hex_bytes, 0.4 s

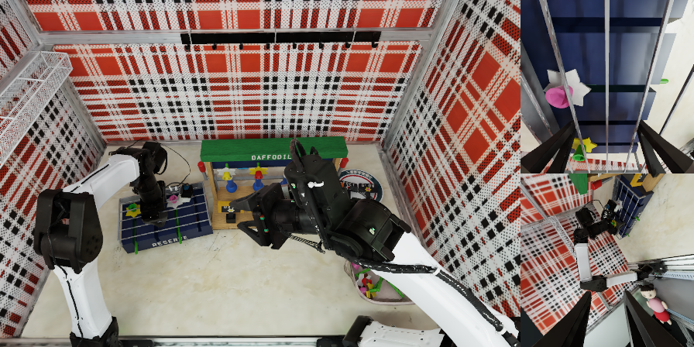R -43 494 308, -81 48 33, 27 81 -52, 44. L -317 790 503, -1 100 -1, 26 -1 -97, 82. Camera 877, -1 77 64, 100 1 0

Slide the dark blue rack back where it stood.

8008008008008008008528027F87FB800800800677
